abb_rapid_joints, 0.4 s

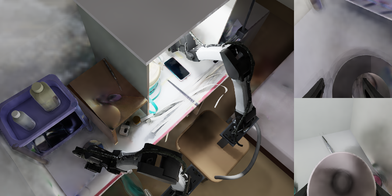R joints -6 122 76 16 9 5, 574 -299 90, 83 -25 -49, -29 -96 1, 69. L joints 31 106 49 11 1 0, 381 437 29, 60 35 -72, 51 -86 0, 62. Camera 31 398 1131, 32 -30 -90, -68 -73 0
T_ROB_R: MoveAbsJ [-6.0,121.6,75.6,16.2,9.3,4.9], vmax, fine, tool0;
T_ROB_R: g_MoveTo 68.5;
T_ROB_L: MoveAbsJ [30.8,105.9,48.9,10.8,0.6,0.4], vmax, fine, tool0;
T_ROB_L: g_MoveTo 62.0;

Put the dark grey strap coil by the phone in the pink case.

T_ROB_R: MoveAbsJ [-6.1,122.2,74.4,18.3,8.7,4.8], vmax, fine, tool0;
T_ROB_R: g_MoveTo 63.6;
T_ROB_L: MoveAbsJ [30.7,106.0,48.9,11.4,0.5,0.4], vmax, fine, tool0;
T_ROB_L: g_MoveTo 62.2;
